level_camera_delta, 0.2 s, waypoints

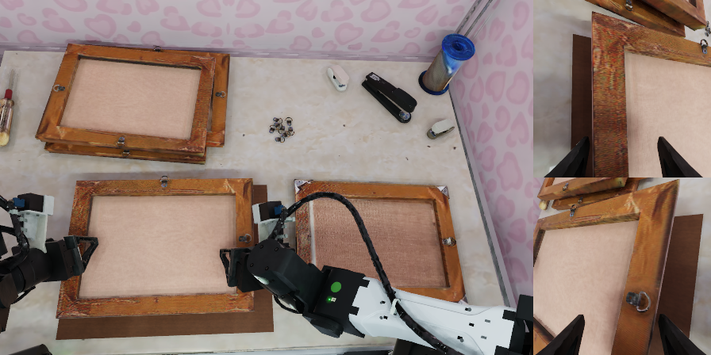R 23 762 215, -50 69 52, 86 44 25, 72. L -275 781 227, 37 73 58, 90 -44 -2, 65. Camera 863, 8 90 43, 100 -9 0

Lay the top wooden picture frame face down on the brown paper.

R471483501508500513499 L547515488503513481499
